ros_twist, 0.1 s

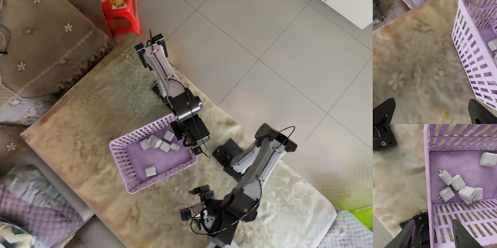R 75 -21 211, 18 11 -98, 94 -31 14, 49. L 237 204 217, 52 -37 -77, -57 -82 1, 92. Camera 128 47 987, -10 -11 -99, -74 67 0

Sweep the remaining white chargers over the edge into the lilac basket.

finished: true
